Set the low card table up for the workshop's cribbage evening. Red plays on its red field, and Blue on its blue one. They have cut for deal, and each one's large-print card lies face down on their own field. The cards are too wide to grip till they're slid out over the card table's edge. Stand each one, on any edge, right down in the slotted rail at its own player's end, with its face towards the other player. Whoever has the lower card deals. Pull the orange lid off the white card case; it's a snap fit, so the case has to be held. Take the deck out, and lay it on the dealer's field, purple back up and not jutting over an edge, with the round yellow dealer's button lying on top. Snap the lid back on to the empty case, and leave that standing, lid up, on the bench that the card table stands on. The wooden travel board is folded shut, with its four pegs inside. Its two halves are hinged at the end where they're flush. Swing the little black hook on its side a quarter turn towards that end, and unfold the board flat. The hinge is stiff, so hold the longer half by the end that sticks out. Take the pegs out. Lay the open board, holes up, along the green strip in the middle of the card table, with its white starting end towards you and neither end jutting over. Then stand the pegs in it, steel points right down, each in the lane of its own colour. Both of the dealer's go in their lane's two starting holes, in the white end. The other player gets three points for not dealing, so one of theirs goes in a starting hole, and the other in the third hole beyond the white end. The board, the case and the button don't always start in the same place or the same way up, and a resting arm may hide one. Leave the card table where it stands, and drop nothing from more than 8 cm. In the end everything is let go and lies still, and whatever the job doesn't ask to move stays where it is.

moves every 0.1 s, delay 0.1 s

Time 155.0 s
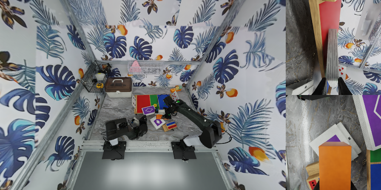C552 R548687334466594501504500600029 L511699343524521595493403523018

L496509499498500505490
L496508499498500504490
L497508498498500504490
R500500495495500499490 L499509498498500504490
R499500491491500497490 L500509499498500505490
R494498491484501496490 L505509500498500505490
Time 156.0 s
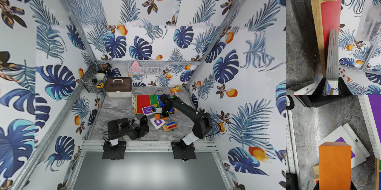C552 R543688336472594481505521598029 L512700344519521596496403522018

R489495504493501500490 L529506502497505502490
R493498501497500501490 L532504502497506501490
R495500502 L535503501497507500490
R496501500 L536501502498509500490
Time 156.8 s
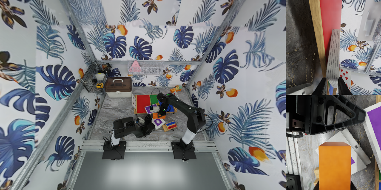C552 R541691337473593477506526596029 L521702348516522596498403523018

R498498497 L519496523499512497490
R498498497 L515496525499510497490
R498498497 L513496526500509497490
R499498498 L510495526500507497490
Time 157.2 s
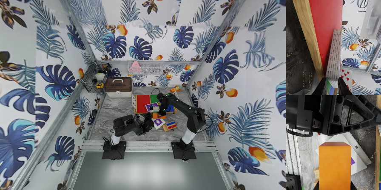C552 R540691337473593476506526596029 L522702354520524595499403524018

R499499498 L507494526501506497490
R500499498 L506493521501504497490
L507490517502503496490
L508491512502502496490
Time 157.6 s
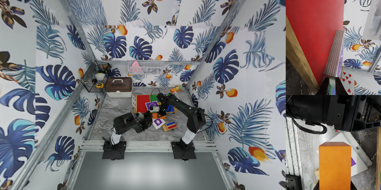C552 R540690337472593476505527596029 L520705360521527594503404527000

L508488509503502494500
L510483508504502492500
L500500500500500500500
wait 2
L501498501
R508498505504504499490 L497499497499499501500
R515496510508508498490 L494501494498499504500
R537487514516517497490 L493492487497500507500
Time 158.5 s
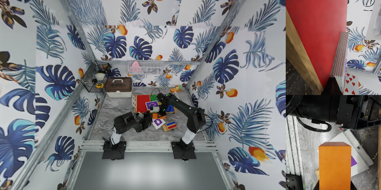C552 R540691336472593475506527596029 L520706360521528594505404528000

R557477519524525496490 L492484482496502509500
R575466521531531496490 L503473478495512513514
R581461523534533496490 L516464479495522514506
R582462524534534496490 L529469477494538520507
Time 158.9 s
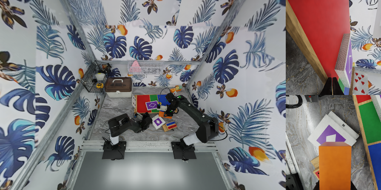C552 R561682339471596506535504594029 L516704354520539590524409534008

R582463524533534496490 L539479472493552525500
R578466523531533496490 L540489470492560530513
R575466521530531496490 L538493470492564531509
R558474516523524496490 L535488474493563529513
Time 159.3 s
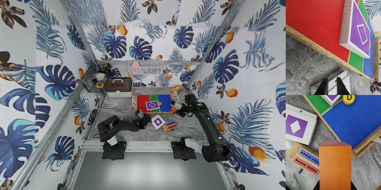C552 R583672341481590539563481575029 L519708345538561569564429528016

R545481512517518496490 L533484476493561527509
R525489510511509496490 L531481480494557525514
R514493509508504496490 L528484484494554525510
R508494509507501496490 L524489485494550525514
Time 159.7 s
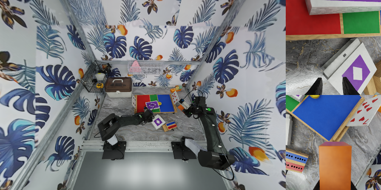C552 R595668342490585552576473559029 L525709337540586532592463487036

R507493509507501496490 L520489487494548524509
R507493509507501496490 L520487489494546522513
R507493509507501497490 L521486490495544521509
R507494508506501497490 L522485493495541519514
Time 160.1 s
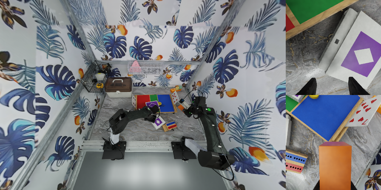C552 R596668343491584554576471559029 L527711335518598508586488450053

R505495506504501497490 L524486492495539517510
R503497503502501498490 L526487495497534513513
R502499501 L527488499499529510508
L531488504502521503508
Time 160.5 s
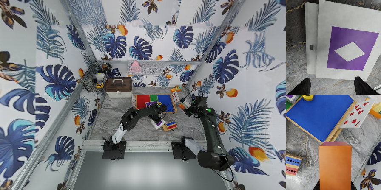C552 R597666344494582557575467557029 L533711332500600497567498426068

L537488510505514496500
L530487510505508492500
L525487510505504491500
L521487509505502491500
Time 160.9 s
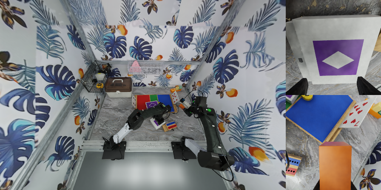C552 R597666345494582557575466556029 L537711332493600496556501417074

L522487510505501490500
L523487510505501489500
L524488510505501489500
L522489509505500490500
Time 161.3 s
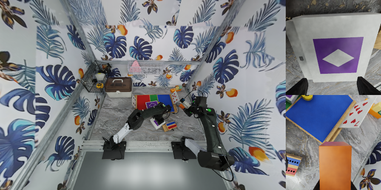C552 R597666345494582557575466556029 L538710332493600496555501416074

L518492507504500492500
L512496504503500494500
L507498502501500497500
L503499501
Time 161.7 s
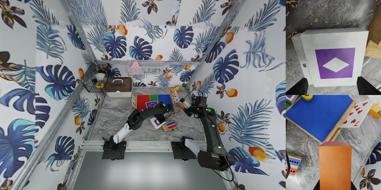C552 R597666345494582557575466556029 L543709334500600500555500416074

hold
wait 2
L502502501500499498500
L505505502501498497500
L505513501501497498500
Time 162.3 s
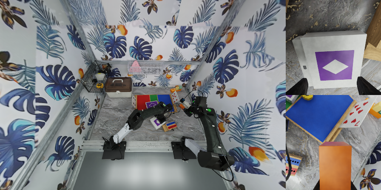C552 R597666344494582557575467557029 L543709335502600501555500416074

L502521498500496500500
L497524495499496503500
L493526493498497504500
L491525493497498505500
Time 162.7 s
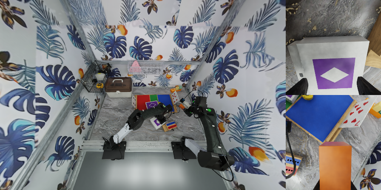C552 R597667344494582556575467557029 L544713335503600502556500417074

L489525493496498506500
L491520495497498506500
L491518495497498505500
L489517495497496505500
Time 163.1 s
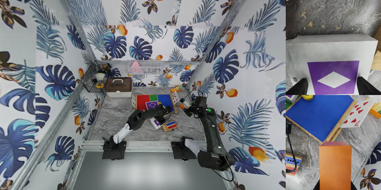C552 R597667344494582556575467557029 L543716334500600500556500417074

L487517493497495506500
L480517490496491508500
L473518486495488509500
L465518482494484511500
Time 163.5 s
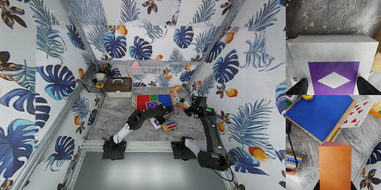C552 R597667344494582556575467557029 L543716334501600501559500419074

L460519478493481512500
L458519475493477512500
L457518473494474511500
L456518470494471510500
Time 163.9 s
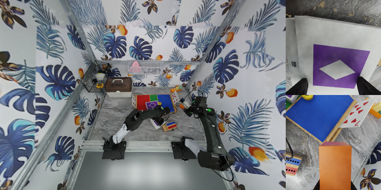C552 R597667344494582556575467557029 L538716331500600501572500430074

L457518468494470510500
L460517466494469510500
L500500500500500500500
L500500500500500500500
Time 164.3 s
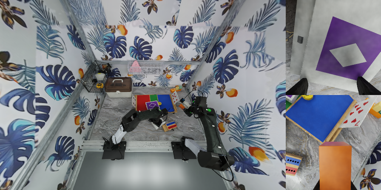C552 R597667344494582556575467557029 L532716326500600501584501445074

L506501505500505500500
L502502502
L496503499
L496503500
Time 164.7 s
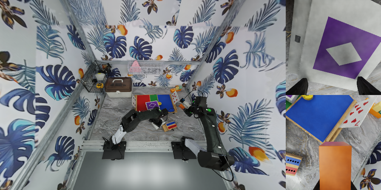C552 R597667344494582556575467557029 L534715327502600501583499444074

L492499498498501504500
L488495496498501506500
L492483499499504506500
L496473503501506506500
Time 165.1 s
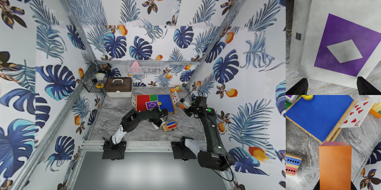C552 R597667344494582556575467557029 L533714326499600500582501442074

L509465512504509504493
L516464518506511504493
L523474522508513503490
L525484522510514502493
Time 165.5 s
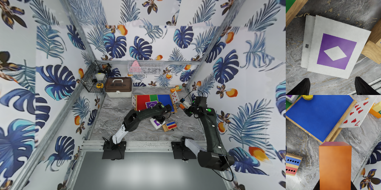C552 R597667344494582556575467557029 L541702332503600505577501437066

L530505524511515502489
L537521528512516502492
L535531526511513502490
L528533521509511503494
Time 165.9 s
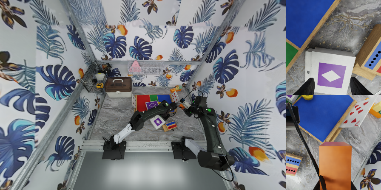C552 R597667344494582556575467557029 L557704341509598516567506426051

L516523512506507502495
L512510509505504500500
L505501505503501500500
L504498504503500500500
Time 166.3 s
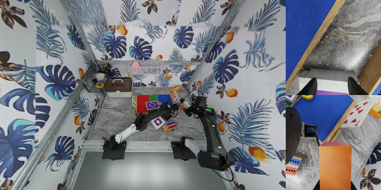C552 R597667344494582556575467557029 L561711344509598519562509422047

L499501502
L496505500501500503500
L496506500501500503500
L496505500501500503500
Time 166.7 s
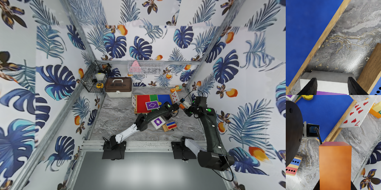C552 R597667344494582556575467557029 L561710345510598519562509422047

L498503500
L501498501
L501498501
L501498501
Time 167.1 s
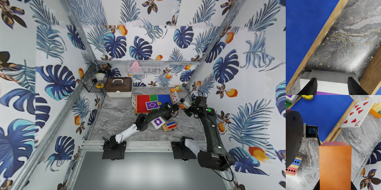C552 R597667344494582556575467557029 L561711344508598520562511422047

L501498501
hold
hold
hold
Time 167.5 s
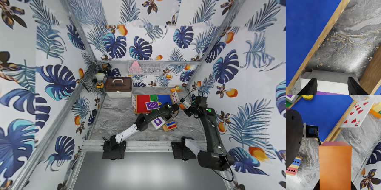C552 R597667344494582556575467557029 L561710345509597521562511422047

L499503500
L499503500
L499503500
hold
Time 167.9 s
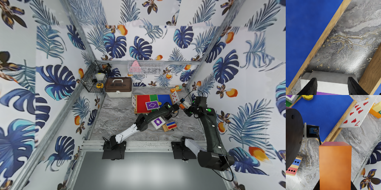C552 R597667344494582556575467557029 L561711345509597521562511422047

hold
hold
L506501502501500497500
L512502505503500494500
L512509504503500494500
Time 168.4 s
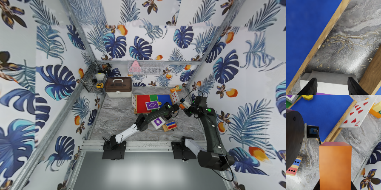C552 R597667344494582556575467557029 L561712345508597521562511422047

L514504504504500492500
L514494504504500490500
L513490503504500490500
L508492501503500493500
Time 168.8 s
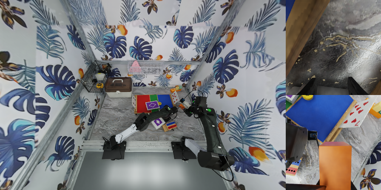C552 R597667344494582556575467557029 L561722344507598520562512422047

L505493499502500495500
L503491499501498495500
L500490498501497496500
L494490498501493496500
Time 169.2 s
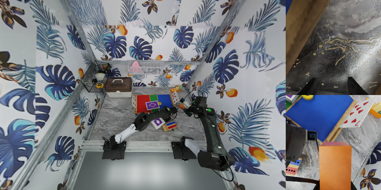C552 R597667344494582556575467557029 L562723345510597522562511422047

L488489497501489496500
L480489497500485497500
L476489497500482497500
L474490497500481497500
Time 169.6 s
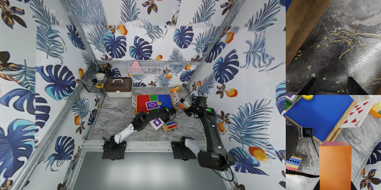C552 R597667344494582556575467557029 L558723343509597523568510427047

L473490496500480498500
L473490496500479498500
L472490496500479498500
L470490495500478498500
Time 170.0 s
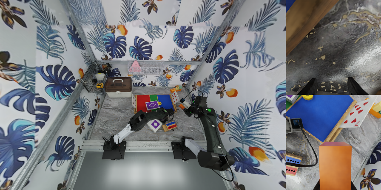C552 R597667344494582556575467557029 L551723341506597524578510439047

L469490494500478498500
L470491494500478498500
L471491493500478498500
L471491492500478498500
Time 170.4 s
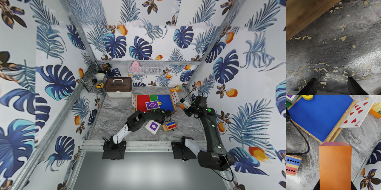C552 R597666344494582556575467557029 L543723338501597524588510453047

L471491491500477498500
L471491489500478499500
L472491487500478499500
L474491486500481499500
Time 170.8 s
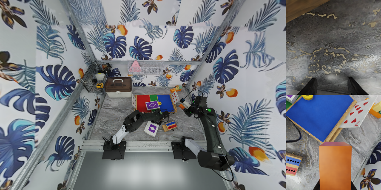C552 R597666344494582556575467557029 L536723336497597524595511470046

L476491485500483499500
L481491489500488499500
L486490491500492499500
L491490494500495499500
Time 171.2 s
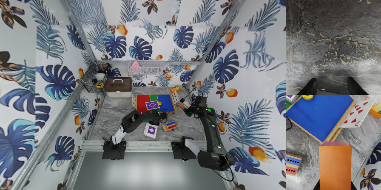C552 R597666344494582556575467557029 L530723333493597523598511483046

L494490494500496499500
L495490495
L495490495
L495490495
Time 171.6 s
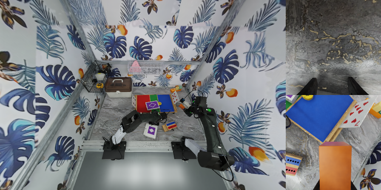C552 R597666344494582556575467557029 L530723333492597523598511486046

L495490495
L495491495
L497493497
L499497499
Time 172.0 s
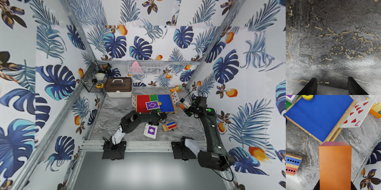C552 R597666344494582556575467557029 L528721331492597523599511487046

hold
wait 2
L498498501499501502500
L494496501498501503500
L496485501496502502500
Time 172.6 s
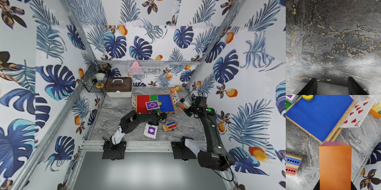C552 R597666344494582556575467557029 L528720331492597523599511488046

L500473500494503501500
L505459495487505490500
L506449490480506480500
L496442482473509466494
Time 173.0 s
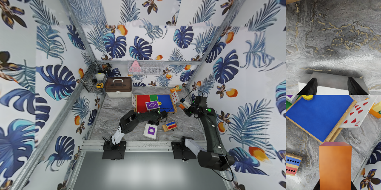C552 R597666344494582556575467557029 L528711330497599513599505485046

L489439475469513455494
L479440466472516447492
L480438463477518440495
L481443464489518439494
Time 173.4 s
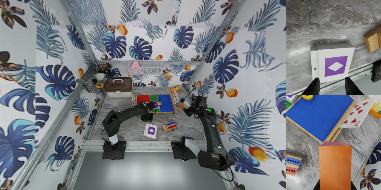C552 R597666344494582556575467557029 L515693322539591485590459487036

L484445470499517438500
L490474483508513449500
L496499495514509460500
L504532506513506475500
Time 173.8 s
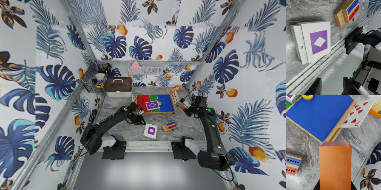C552 R597666344494582556575467557029 L505687313575563479561422484033

L509551513512504484500
L510553514510503490500
L509551512507502492500
L505537507504502494500
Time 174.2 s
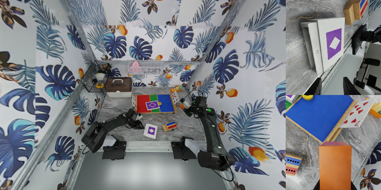C552 R597666344494582556575467557029 L503706311577560478558420484033

L503528502501502496500
L504512504502502496500
L505503505503502495500
L505498506503502494500
